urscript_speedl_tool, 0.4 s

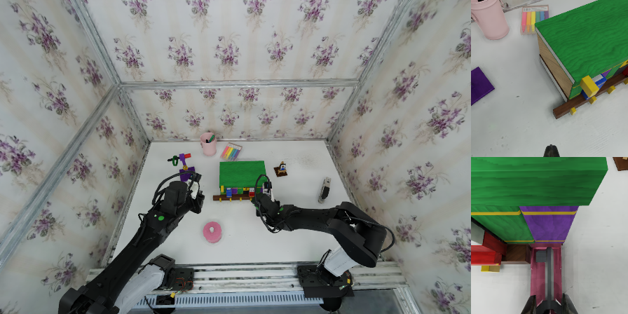R 139 837 418, -3 72 70, 100 2 3, 24. L -143 706 394, 33 59 74, 91 0 -41, 0. Camera 884, 0 77 64, 100 0 0

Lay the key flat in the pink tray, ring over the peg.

speedl(in_tool([-0.007, -0.005, 0.009, -0.01, -0.02, -0.01]), a=5) # right
rq_move(255) # right
speedl(in_tool([0.000, 0.000, 0.000, 0.00, 0.00, 0.00]), a=5) # left
rq_move(255) # left
